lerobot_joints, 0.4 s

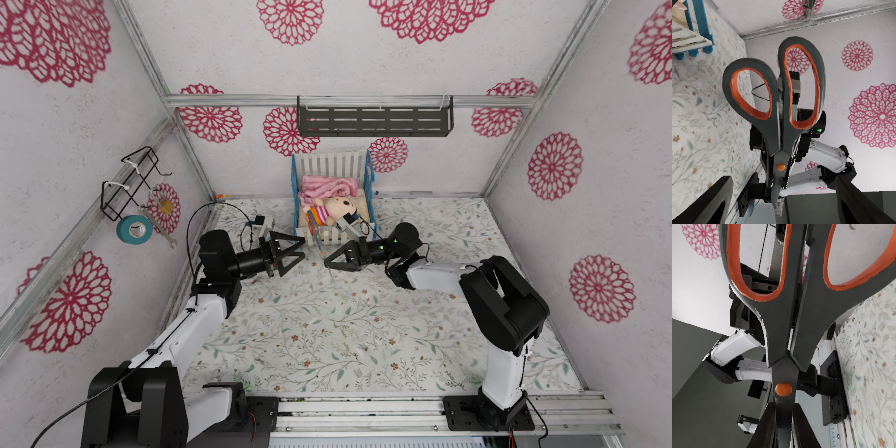R joints 33 114 63 66 -72 87, 287 74 244, -28 96 8, 28 16 -95, 13. L joints 1 74 38 25 69 -71, 312 147 263, 36 -93 -7, -14 -13 98, 77. Camera -57 52 804, 64 1 -77, 0 -100 -1
{"right_j1.pos": 32.7, "right_j2.pos": 114.5, "right_j3.pos": 63.5, "right_j4.pos": 65.8, "right_j5.pos": -72.5, "right_j6.pos": 87.0, "right_grip.pos": 14, "left_j1.pos": 0.7, "left_j2.pos": 73.9, "left_j3.pos": 38.5, "left_j4.pos": 25.3, "left_j5.pos": 68.9, "left_j6.pos": -71.3, "left_grip.pos": 84}

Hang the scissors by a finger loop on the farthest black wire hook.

{"right_j1.pos": 32.7, "right_j2.pos": 114.5, "right_j3.pos": 63.5, "right_j4.pos": 65.6, "right_j5.pos": -72.5, "right_j6.pos": 86.8, "right_grip.pos": 0, "left_j1.pos": -0.4, "left_j2.pos": 74.4, "left_j3.pos": 37.8, "left_j4.pos": 27.9, "left_j5.pos": 67.4, "left_j6.pos": -72.9, "left_grip.pos": 84}
